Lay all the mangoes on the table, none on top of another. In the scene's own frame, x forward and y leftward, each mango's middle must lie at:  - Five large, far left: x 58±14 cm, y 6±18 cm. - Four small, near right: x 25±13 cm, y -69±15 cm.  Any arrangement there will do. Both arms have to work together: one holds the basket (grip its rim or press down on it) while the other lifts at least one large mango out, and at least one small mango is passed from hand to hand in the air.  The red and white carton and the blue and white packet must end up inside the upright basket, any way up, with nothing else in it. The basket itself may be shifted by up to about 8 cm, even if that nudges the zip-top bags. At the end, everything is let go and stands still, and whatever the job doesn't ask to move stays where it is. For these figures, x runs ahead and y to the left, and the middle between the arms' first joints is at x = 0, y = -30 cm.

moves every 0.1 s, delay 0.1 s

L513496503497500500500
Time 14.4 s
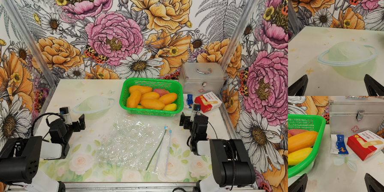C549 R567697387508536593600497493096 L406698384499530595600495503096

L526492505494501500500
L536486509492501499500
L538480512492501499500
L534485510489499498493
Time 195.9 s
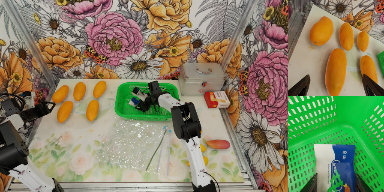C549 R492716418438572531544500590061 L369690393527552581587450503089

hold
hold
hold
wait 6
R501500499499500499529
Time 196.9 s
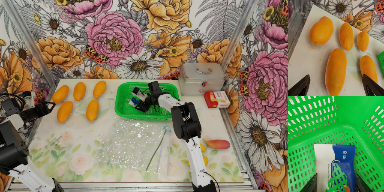C549 R492716418438572531544500590061 L369690393527552581587450503089

R501500499499500499529
R501500499499500499517
R500497503
R508478500
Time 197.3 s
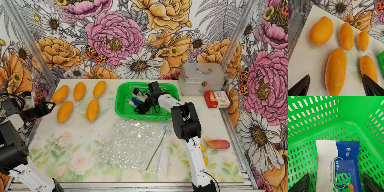C549 R492717416438573528544502590089 L369690393527552581587450503089

R518461495
R527446490501501501500
R532431489
R533428493503501503500
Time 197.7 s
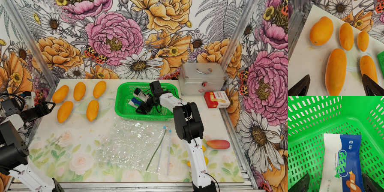C549 R496713413440576526545505589089 L369690393527552581587450503089

R530435492502500503500
R527448489499500503500
R526453489498500503500
R528452490498500503500
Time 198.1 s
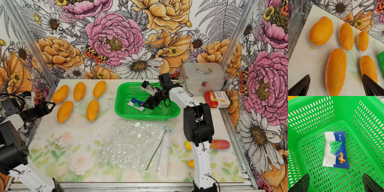C549 R506698410441576527548507588089 L369690393527552581587450503089

R530448492499501504500
R533448492499502504500
R535452491498502504500
R537460491496503504500
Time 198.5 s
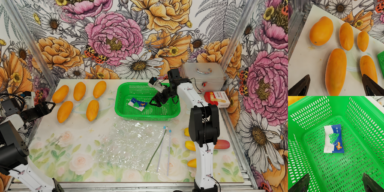C549 R518689408441577524552513585089 L369690393527552581587450503089

R539466491494504504500
R540473490494504504500
R540478491495503503500
R539484491497502502500
